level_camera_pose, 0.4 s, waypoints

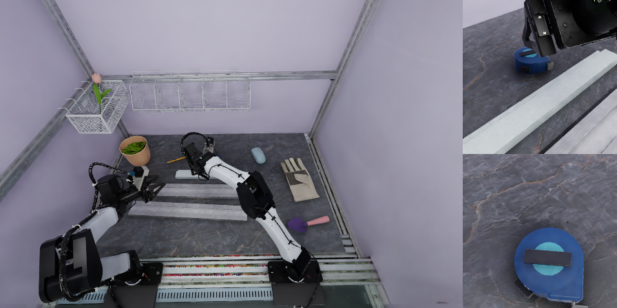R -104 774 603, 13 67 73, 97 6 -23, 80. L -303 712 437, 71 24 66, 69 -6 -72, 52. Camera 877, 0 77 63, 100 0 0
R474693401513567573597506477080 L424678359571524566569494428052

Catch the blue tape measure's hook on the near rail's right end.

R474698401520569570596499474079 L435679354590524535537497407052
